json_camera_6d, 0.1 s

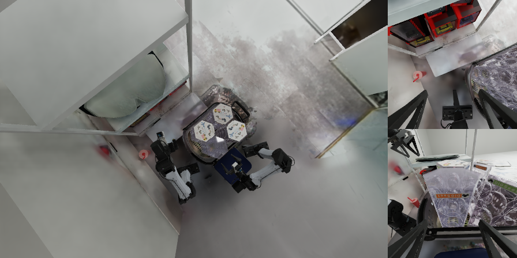R 238 221 1035, -65 -70 30, 76 -64 14, 93. L -177 88 954, -11 -39 92, 96 -29 -1, 94. Camera 1449, 0 -5 -100
{"right": {"position": [0.238, 0.221, 1.035], "rotation": [-0.096, -0.312, -0.945, 0.755, -0.641, 0.135], "gripper": 0.093}, "left": {"position": [-0.177, 0.088, 0.954], "rotation": [-0.266, -0.876, -0.403, 0.958, -0.287, -0.009], "gripper": 0.094}}

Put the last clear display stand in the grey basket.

{"right": {"position": [0.241, 0.216, 0.999], "rotation": [-0.106, -0.279, -0.954, 0.756, -0.647, 0.105], "gripper": 0.095}, "left": {"position": [-0.177, 0.088, 0.955], "rotation": [-0.266, -0.876, -0.402, 0.958, -0.287, -0.009], "gripper": 0.094}}
